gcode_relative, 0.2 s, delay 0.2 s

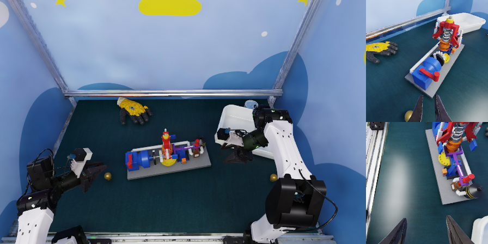R 270 -218 216, 1 65 -76, 100 -2 0, 51. L 235 235 196, 66 -65 -38, -71 -71 0, 16. Camera -125 -58 883, 64 -1 -77, -1 -100 0

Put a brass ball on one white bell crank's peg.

T1 G91 G1 X-2.4 Y-22.2 Z-16.0 A-0.3 B0.2 C-5.1 S51.7
T2 G91 G1 X0.0 Y0.0 Z0.0 A0.0 B0.0 C0.0 S15.0
